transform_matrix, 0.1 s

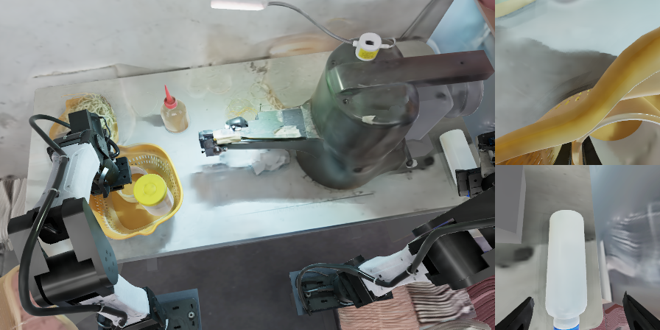R 206 -586 87, 64 -31 -70, -6 -93 36, 86. L 320 278 43, 7 6 -100, 12 -99 -5, 8. Camera -18 17 874, 38 -7 -92, -16 -99 1
right matrix: 0.769 -0.060 0.637 0.206 0.187 -0.931 -0.313 -0.586 0.611 0.360 -0.705 0.087; gripper: 0.086
left matrix: 0.990 0.117 0.074 0.320 0.112 -0.992 0.062 0.278 0.081 -0.053 -0.995 0.043; gripper: 0.008

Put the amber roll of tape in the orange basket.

right matrix: 0.769 -0.060 0.637 0.206 0.187 -0.931 -0.313 -0.586 0.612 0.360 -0.705 0.087
left matrix: 0.991 0.116 0.067 0.320 0.112 -0.992 0.063 0.278 0.073 -0.055 -0.996 0.043; gripper: 0.026
